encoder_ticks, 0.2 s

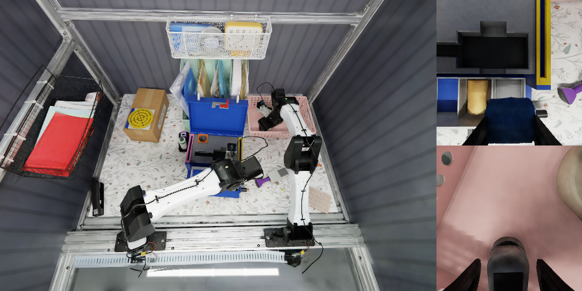R joints 1 147 135 -67 -6 -28, 539 -282 24, 18 11 -98, 48 -87 -1, 61. L joints -66 112 101 -64 -25 -57, 241 -61 148, 46 -6 -89, -8 -100 2, 47. Camera 1 1 850, 46 -2 -89, -3 -100 1
2055,3723,3579,1282,1985,1726,61,1296,3325,3200,1320,1768,1399,47

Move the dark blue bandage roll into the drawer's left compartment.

2055,3723,3579,1282,1985,1726,61,1284,3282,3212,1235,1757,1380,42
